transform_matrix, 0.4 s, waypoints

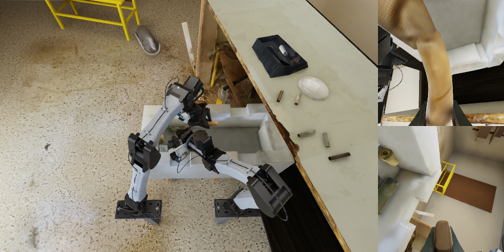R 310 40 369, 71 64 -31, 5 39 92, 14. L 311 -94 438, -14 -62 -78, 94 -33 10, 30. Camera -149 -1 1181, 52 -1 -86, -1 -100 0
right matrix: -0.707 0.046 0.706 0.310 0.664 0.388 0.639 0.040 -0.244 0.920 -0.305 0.369; gripper: 0.014
left matrix: 0.320 0.937 -0.137 0.311 0.714 -0.334 -0.615 -0.094 -0.622 0.099 -0.776 0.438; gripper: 0.030

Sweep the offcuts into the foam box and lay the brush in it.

right matrix: -0.707 0.043 0.706 0.309 0.662 0.392 0.639 0.040 -0.249 0.919 -0.306 0.369; gripper: 0.000
left matrix: 0.391 0.915 -0.103 0.311 0.678 -0.361 -0.640 -0.086 -0.622 0.180 -0.762 0.452; gripper: 0.053
